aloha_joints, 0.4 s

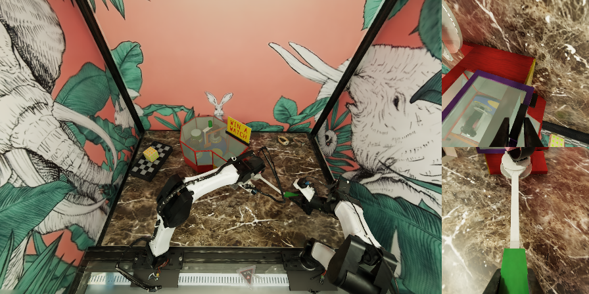R joints -28 63 34 -45 -53 -70, 232 -272 116, 52 62 -59, 76 -64 0, 24. L joints -54 116 100 -60 -32 75, 327 -2 136, 54 13 -83, -70 62 -36, 14. Camera -122 58 874, 65 0 -76, 1 -100 1
[-0.949, 2.018, 1.741, -1.048, -0.558, 1.316, 0.16, -0.489, 1.100, 0.585, -0.787, -0.919, -1.223, 0.26]

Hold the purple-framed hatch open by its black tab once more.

[-0.986, 1.842, 1.492, -1.031, -0.583, 1.249, 0.13, -0.489, 1.100, 0.585, -0.787, -0.918, -1.223, 0.00]
